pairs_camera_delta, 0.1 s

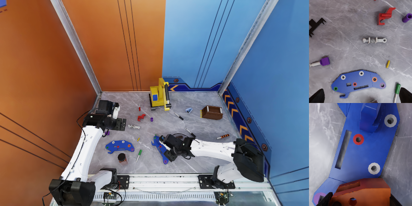R 98 320 826, -25 43 87, 66 -58 48, 65. L -223 127 757, 7 22 97, 99 10 -9, 95. Camera 874, 0 -65 -76

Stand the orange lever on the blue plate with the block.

R: position x=-3 y=-3 z=-1 rotation rx=+0.8 ry=-1.5 rz=+0.8 grip=-41 | L: position x=+0 y=+0 z=+0 rotation rx=+0.1 ry=+0.0 rz=+0.0 grip=+1
